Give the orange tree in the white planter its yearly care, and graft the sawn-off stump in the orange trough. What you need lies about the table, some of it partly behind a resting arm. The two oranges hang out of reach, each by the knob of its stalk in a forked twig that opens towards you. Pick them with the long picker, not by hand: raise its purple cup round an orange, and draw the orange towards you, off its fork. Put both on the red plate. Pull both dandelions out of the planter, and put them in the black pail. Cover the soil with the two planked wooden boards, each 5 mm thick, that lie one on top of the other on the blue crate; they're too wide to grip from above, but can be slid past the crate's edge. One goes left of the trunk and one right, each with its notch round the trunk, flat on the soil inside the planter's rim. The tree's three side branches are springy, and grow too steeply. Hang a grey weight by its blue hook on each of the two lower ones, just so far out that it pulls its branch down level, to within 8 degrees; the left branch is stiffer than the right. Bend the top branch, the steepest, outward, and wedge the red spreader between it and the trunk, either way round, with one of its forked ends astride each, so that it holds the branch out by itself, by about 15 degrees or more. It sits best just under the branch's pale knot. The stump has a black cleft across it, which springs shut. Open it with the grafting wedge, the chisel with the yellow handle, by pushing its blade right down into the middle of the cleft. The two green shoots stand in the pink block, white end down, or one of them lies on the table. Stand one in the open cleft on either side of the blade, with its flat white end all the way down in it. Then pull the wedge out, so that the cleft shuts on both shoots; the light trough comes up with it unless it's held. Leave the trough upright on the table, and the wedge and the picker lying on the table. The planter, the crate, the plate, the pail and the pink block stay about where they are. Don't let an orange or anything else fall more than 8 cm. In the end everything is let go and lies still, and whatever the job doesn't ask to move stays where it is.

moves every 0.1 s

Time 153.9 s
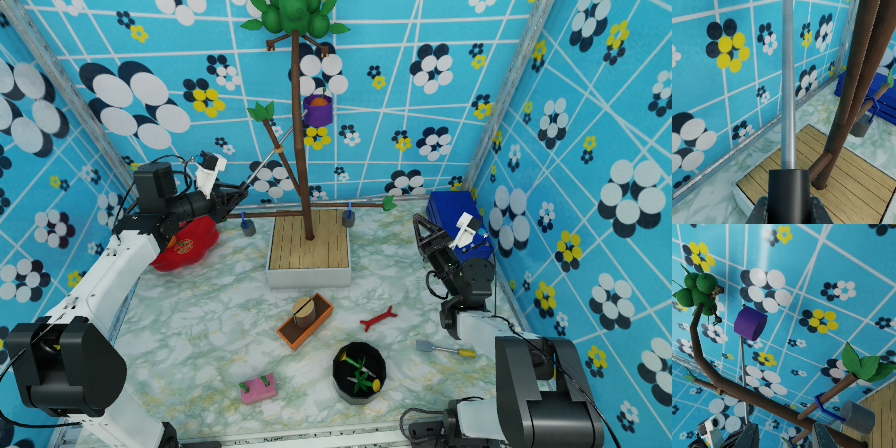C549 R542637373458476587521591535029 L441629389570529565569494428020

L472509484496486500490
L466516477492485500490
L471515482493488500490
L472519481491488500490
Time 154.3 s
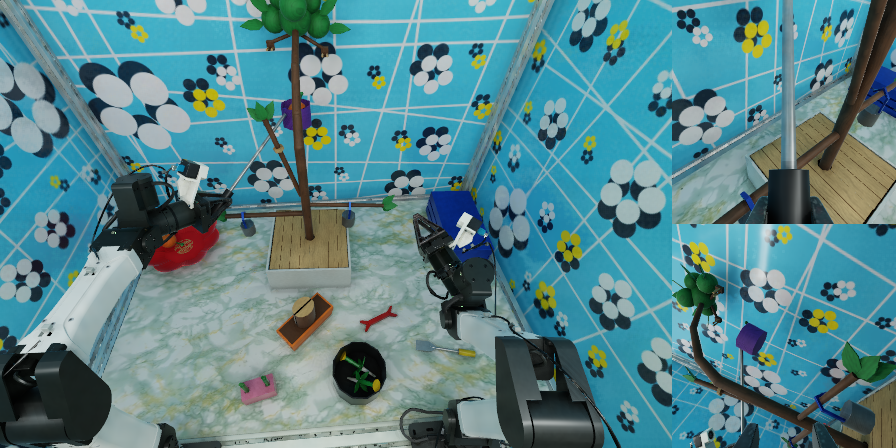C549 R542637373458476587521591535029 L433630383562531572577491437020

L471524478489488500490
L467529473487486500490
L473525479489488500490
L473523479489488500490
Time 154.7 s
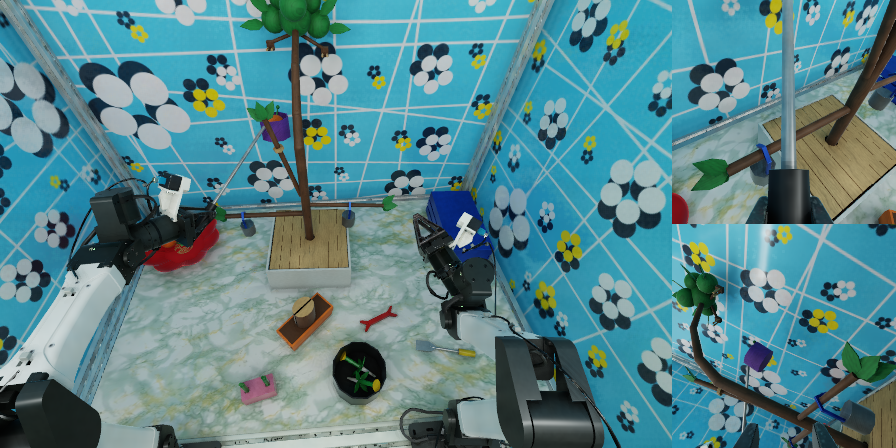C549 R542637373458476587521591535029 L424633375555537575583486446020

L472525478488488500490
L466528473486486500490
L473526478488488500490
L473526478489487499490
